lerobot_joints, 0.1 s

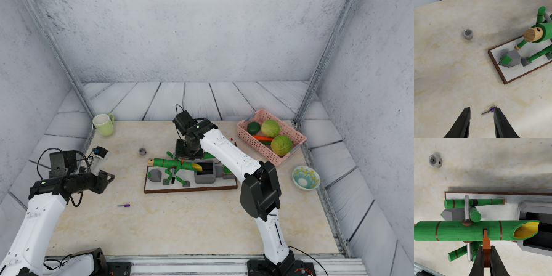R joints 40 121 117 -63 -5 40, 378 25 176, 26 33 -91, 5 -94 -33, 7. L joints 11 60 51 -45 21 26, 283 298 190, 61 -25 -75, -38 -93 0, 29. Camera -127 -64 881, 65 0 -76, -1 -100 0
{"right_j1.pos": 39.9, "right_j2.pos": 120.5, "right_j3.pos": 117.4, "right_j4.pos": -62.7, "right_j5.pos": -5.5, "right_j6.pos": 39.8, "right_grip.pos": 8, "left_j1.pos": 11.4, "left_j2.pos": 59.8, "left_j3.pos": 51.1, "left_j4.pos": -44.7, "left_j5.pos": 21.2, "left_j6.pos": 26.2, "left_grip.pos": 32}

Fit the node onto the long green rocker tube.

{"right_j1.pos": 40.1, "right_j2.pos": 119.2, "right_j3.pos": 115.8, "right_j4.pos": -61.7, "right_j5.pos": -4.9, "right_j6.pos": 39.8, "right_grip.pos": 0, "left_j1.pos": 11.4, "left_j2.pos": 59.8, "left_j3.pos": 51.3, "left_j4.pos": -44.7, "left_j5.pos": 21.3, "left_j6.pos": 26.3, "left_grip.pos": 32}
